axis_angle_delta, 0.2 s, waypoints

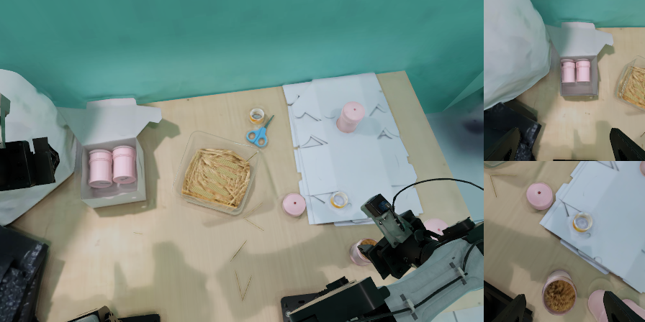R 123 -333 128, 44 25 -86, 55 -84 4, 77. L 279 278 323, 49 0 -87, 2 -100 1, 92. Camera 14 -44 849, 39 -5 -92, -12 -99 0

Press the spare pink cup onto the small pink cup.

right position: 1.7 0.3 0.1; rotation: -0.36 0.39 0.85 20.2; gripper: 7.8
left position: 0.0 0.0 0.0
